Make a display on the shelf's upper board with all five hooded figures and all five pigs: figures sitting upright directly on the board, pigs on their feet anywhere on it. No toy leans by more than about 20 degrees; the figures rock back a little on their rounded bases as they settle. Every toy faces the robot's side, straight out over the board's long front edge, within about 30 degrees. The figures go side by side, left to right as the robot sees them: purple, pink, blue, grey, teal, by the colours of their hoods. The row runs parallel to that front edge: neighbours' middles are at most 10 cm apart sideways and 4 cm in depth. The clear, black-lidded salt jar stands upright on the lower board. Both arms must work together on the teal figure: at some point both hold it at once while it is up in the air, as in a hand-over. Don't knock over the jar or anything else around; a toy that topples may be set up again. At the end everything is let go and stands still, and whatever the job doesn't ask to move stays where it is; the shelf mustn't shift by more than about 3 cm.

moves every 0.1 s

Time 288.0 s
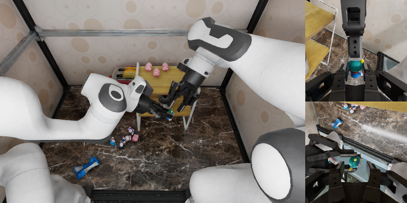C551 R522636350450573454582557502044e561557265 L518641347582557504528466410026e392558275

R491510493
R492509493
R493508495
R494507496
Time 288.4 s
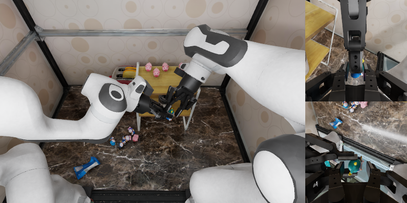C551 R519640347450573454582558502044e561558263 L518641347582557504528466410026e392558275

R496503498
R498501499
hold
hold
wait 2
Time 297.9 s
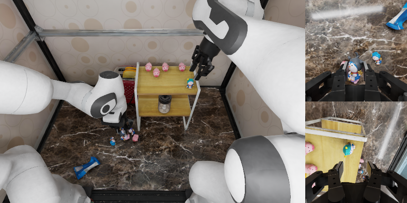C551 R543617379471596497510500401048e551558262 L463684353504599486400505506027e399557283

R486497474482524511500 L515456495495464491490
R484500473480528512500 L516458495494464492490
R484505473478529512500 L517459495494464492490
R484508475477528511500 L518460495494464492490
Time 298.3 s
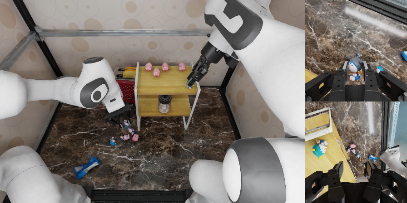C551 R536618368451586486473469409048e550559260 L471666351524596486413514452027e390559273

R483509478476527511500 L519459496494464491490
R483508479476527510500 L520460495493465491490
R482509479475527510500 L522460496493465490490
R481509479475527511500 L525460496492465490490
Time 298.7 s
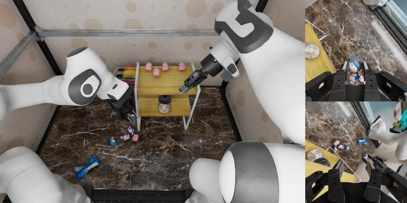C551 R529621360431569481450434444048e548560257 L480649350543590494453516413027e385562262

R478512481475525512500 L530459497492465488490
R477513483475523512500 L534460498492466487490
R477512487479517509500 L540466499492469487490
R480510492484512507500 L545472499491472487490e513499493
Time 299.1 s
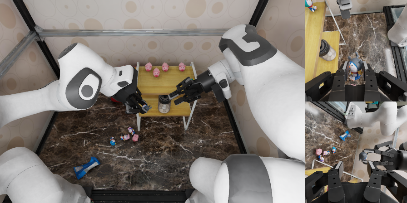C551 R519626353415550483452414484048e546561253 L495633350559581507502507400027e384564256

R489505498492506503500 L539490502493480489490
R497502500498502501500 L530506504496486492490
R501499501 L513510504498493496490
L505502500
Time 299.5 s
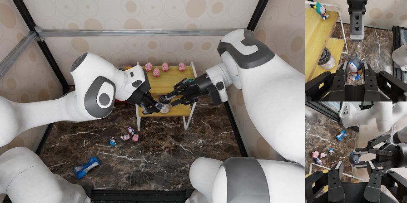C551 R517627353414548484453412489048e546562253 L506634351564576513519501402027e390562259

L499496498
L498498499
hold
hold
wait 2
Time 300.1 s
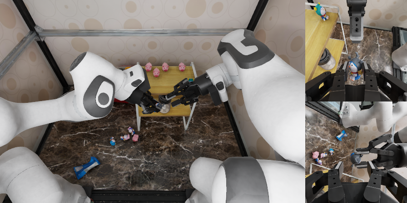C551 R518627353414548484453412490048e545562253 L506634350564575513519501402027e389562258

hold
hold
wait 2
R492503500499500499500
R484507499498499498500
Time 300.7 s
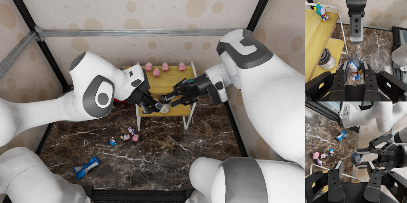C551 R516628353414549483452413491048e545562253 L505634350564575513519501402027e389562258

R480509498
R482509498
R487508498
R487507498
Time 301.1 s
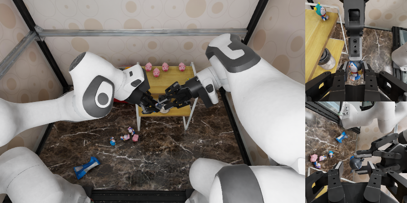C551 R510631352415549482452413491048e545562252 L505634350564575513519501402027e389562258

R488506499
R490505499
R494503499
R497501500
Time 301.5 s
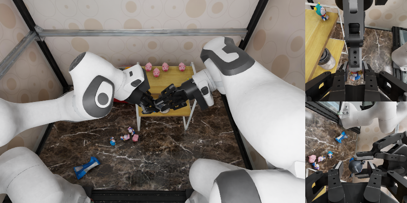C551 R506633351415549482451413491048e544562251 L505634350564575513519501402027e389562258

hold
hold
hold
R500500501500501500460
R500500500500500500460
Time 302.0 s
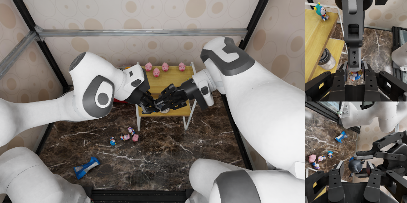C551 R506633352415549483451413491040e544563251 L505634350564575513519501402027e389562258

R500500500500500500460
R500500499500500500465
R500500500500500500472
R500500500501500500472
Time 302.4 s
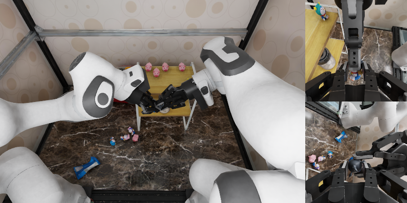C551 R506633352415549483451413492029e544563251 L505634350564576513519501402027e389562258

R500500500501500500472
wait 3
L500500500499500500514
L500500500499500500513
L500500500500500500513
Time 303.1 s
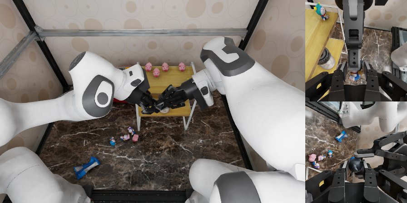C551 R506633352415550483451413491027e544563251 L505633350564575513519500402037e389562258

R500500499499500501473 L500500501501500500507
R500499499499500501473
R500499500499500500473
L491491497
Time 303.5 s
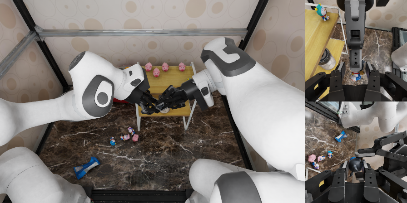C551 R506633351414549483452413491027e545563251 L505633351565575513519501402040e388563257

L483481495
R505493502505493498490 L477486494497497503500
R510486504509487496490 L479499496494494506500
R515477510513478495490 L488526500490486511500
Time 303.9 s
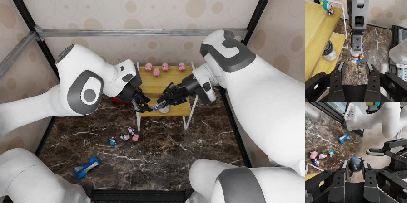C551 R509629352419555478450417476027e546562253 L497630349560579513527495404040e387566250

R518478514516473495490 L494538501488479513500
R517481518517470495490 L498548501488472516500
R516483519517469496490 L499546503490468516500
R515486519516468496490 L499541503494466516500
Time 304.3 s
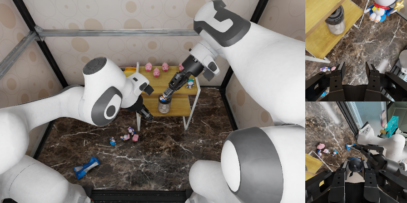C551 R515621359437568462465432436027e551558267 L495649349534592518566491425040e401565248

R515488521515468497490 L500539503496465514500
R514490522515468497490 L500536504499463512500
R514490522515468497490 L500536504501463511500
R514491524514467497490 L500534504503464509500
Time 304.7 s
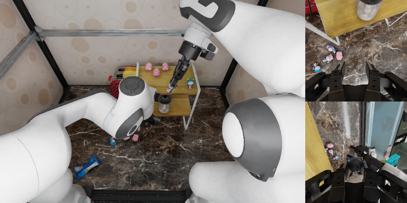C551 R521617368461580455500451413027e554556280 L495664351506596528596503471040e419567247

R515491527513467496490 L500535504504464508500
R516496532512467495490 L499536505506463508500
R516499534512467494490 L499538506507463508500
R514510529509469494490 L498538507509464507500
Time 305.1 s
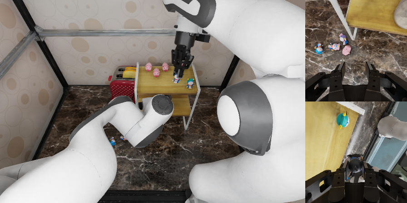C551 R526616378486589458536465414027e555557290 L493678352483593532597511520040e436573246

R512520526508471493490 L497540508510464506500
R508527516505476494490 L494541508511464506500
R504527508503482494490 L493543508511465506500
R503515501501491497490 L489542510512466506500
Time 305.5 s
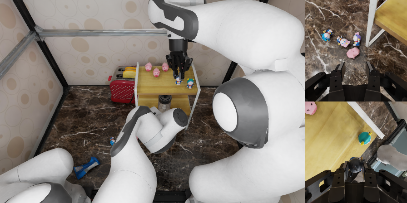C551 R529625385508593463561467428027e554558295 L490695356458586530571510569040e458591244

R502504501 L486543511512467507500
R502497501 L485535510510475506500
R501498499 L487528508508481505500
L493511503504491501500
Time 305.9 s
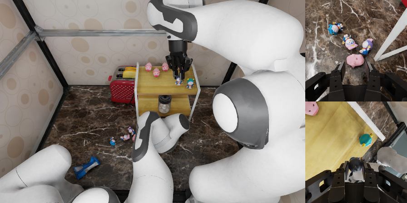C551 R530626386509593465563467430027e553558294 L483710360441577524538501592040e473610247

L499502499e502510497
L503498499e499504495
hold
hold
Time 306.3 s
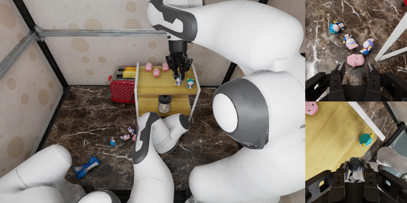C551 R530626385509593464563467430027e553558294 L482711360440577523537501593040e473612247

hold
hold
R500508501502500498490 L497504501500500500524
R499516501504499496490 L494508502500499501524
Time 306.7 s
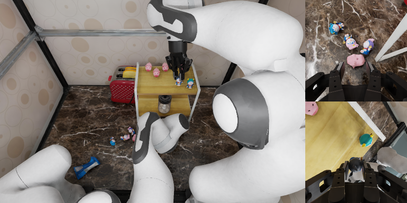C551 R530627385510593465563467429027e553558294 L482711360441577523537501593043e473612247

R499519500504499496490 L491513504500499501521
R499515499 L490515506500500500511
R502506501 L490515505e505515500
R502502502 L489514504e504517498
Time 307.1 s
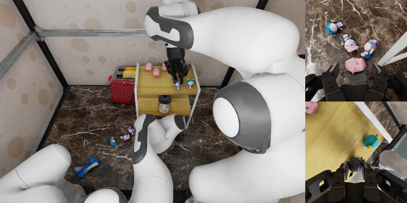C551 R529632385513594468562467429027e553558293 L477717362440577522536501593064e475615248

L491512503
L494510502
L497505501
L499502501
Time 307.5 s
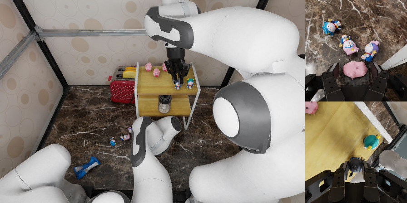C551 R529632385513594468562467429027e553558293 L475720363440577522536501593064e476619248

hold
hold
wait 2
R500501500500500500522 L500500500499500500460
R500500500500500500522 L500500500499500500460
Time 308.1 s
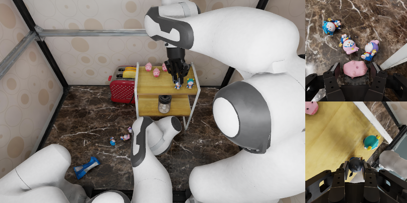C551 R530633386513594468562467429031e553558293 L475720363440577522536501593056e476619248

R500500500500500500522 L500500500500499500460
R500499500500500500514 L500500500500499501460
R499498500500500500505 L500500500500500501460
L499500500500500501465
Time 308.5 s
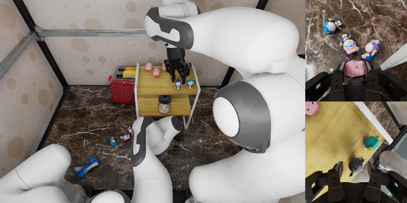C551 R530633386513594468562467429048e553558293 L475720363440577522536502593035e476618248

R498487503 L499487501500500500465
R497475506 L499475501500500500465
R490458509501496509500 L498469491497501496490e487482486
R485450509502492518500 L497474482495503492490e481474483
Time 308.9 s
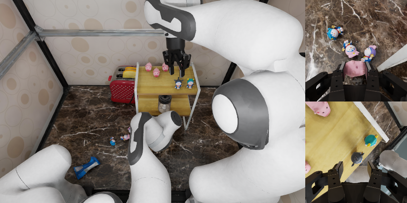C551 R527621389507595470568474431048e553558294 L476712362443580520537503593035e472611246

R475454505505488526500 L493475469489505483490
R466462500506485530500 L491472460484506475490
R457475497508484531500 L489467461480503469490
R457481497508484530500 L487467468481500470490
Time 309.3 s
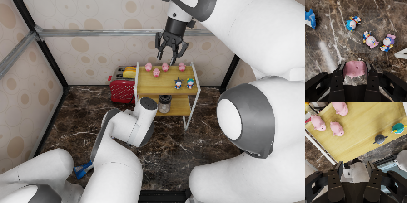C551 R512607391472594479585514448048e554557289 L472700347476597500544510589035e454587245

R456487496509484530500 L490468481484498471490
R453489495510484530500 L490468488485496471490
R451499493510486529500 L489468499486494469490
R451506491510487529500 L489468506486492467490
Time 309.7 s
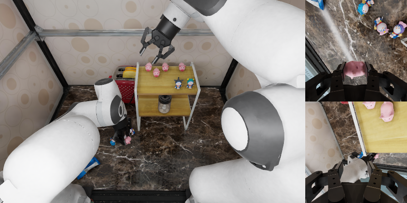C551 R495603390443580482581551470048e555556284 L469689343514597480543512590035e440571252

R461514492508491522500 L491469514489491465490
R472515493506495515500 L492471516490491464490
R487506495503497507500 L493472519492491464490
R495499497501499503500 L494472520494492464490
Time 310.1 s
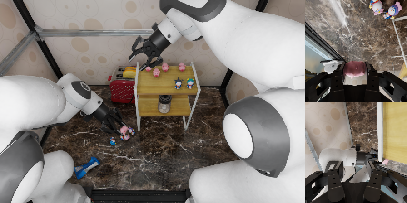C551 R483609388428567482569570484048e555556283 L465675351568568472533506594035e427561273

R501496500 L494468525496493464490
R500497499 L495466527496493464490
R500499498 L494458535497495471490
R500499498 L495453539499497477490
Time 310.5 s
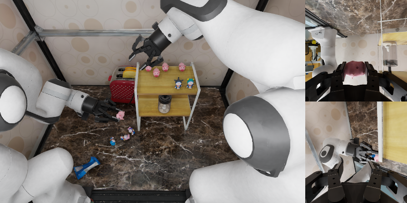C551 R483609388428567482569571484048e555556283 L463663361592530476525499597035e413557294

L501445540500499484490
L503445537499499486490
L506447534499499488490
L508446532499499489490
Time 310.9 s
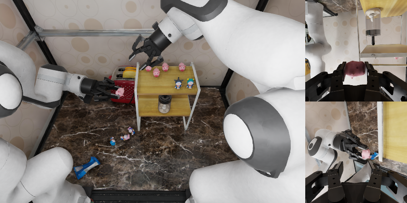C551 R483608388428567482569571484048e555556282 L464641377597510478522495597035e408558300

L515447528500499489490
L519448525500499489490
L522462516500499490490
L522475508500500492490
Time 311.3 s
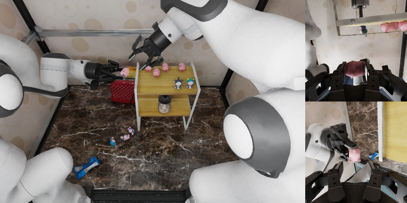C551 R483608388427566482569571484048e555556282 L473620387598493480520491598035e408558301

L513490502500500496490
L504496501
L497499501
L499499499
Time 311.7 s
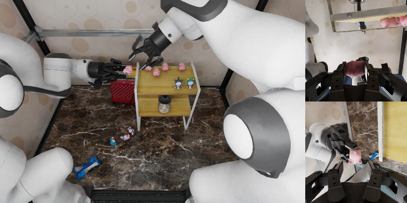C551 R483608388427566482569571484048e555556282 L475618387598491480519491598035e408558301

hold
hold
hold
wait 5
R494505498498498500500
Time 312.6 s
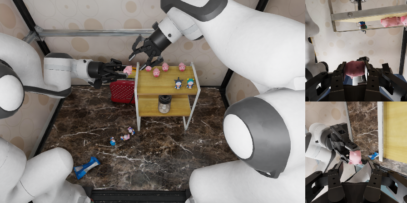C551 R483608387428566482569571484048e555556283 L475618387598491480520491598035e408558301

R488511497497495500500
R484514497498496500500
R486513499499498500500
R490509497
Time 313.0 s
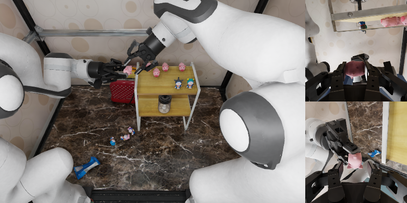C551 R478613386428566476570570485048e554557286 L475618387598491480520491598035e408558301

R490508497
R491508499
R492507499
R496504500
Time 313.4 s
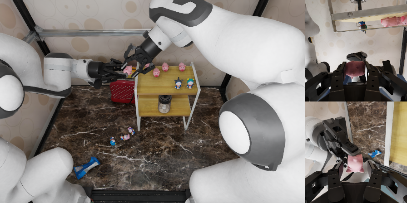C551 R475616385428566476570570485048e553557286 L475618387598491480520491598035e408558301

R499502501
hold
hold
R499500501500500500460
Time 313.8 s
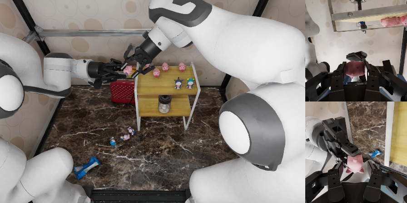C551 R474616385428566476570570485047e553557286 L475618387598491480520491598035e408558301

R499500501500500500460
R499500501500500500460
R499501501500500500465
R499501501500500500474
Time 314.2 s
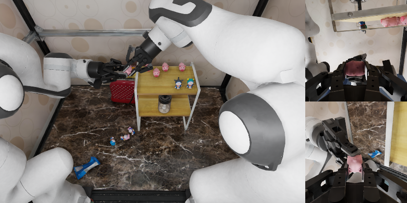C551 R474616385428566476569570485022e553557286 L475618387598491480519491598035e408558301

R499501501500500500478
R499501501500500500478
R499501501500500500478
L501500500500500499525
L501499500500500499525
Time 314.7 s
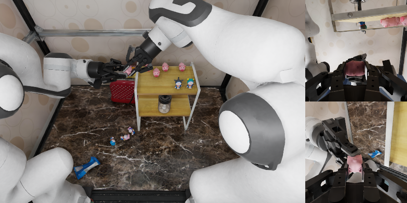C551 R474616385428566476569570485022e553557286 L475618387598491480519491598039e408558301

R500500501 L501499500500500499525
R501499500 L500499501500500500518
R502498499 L485501504500500500509
R501499499 L471503506
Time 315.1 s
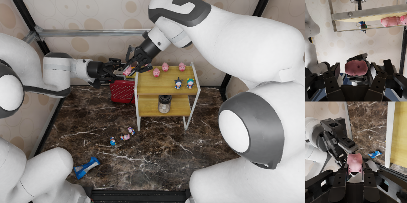C551 R474617385428566477569571485022e553557287 L473618388598491480520491598060e408558301

R501499498 L467513503501502502500
R501499498 L475522499503503505500
R515495504500499497490 L483540492507507512500
R528491510500498494490 L480553489510510516500
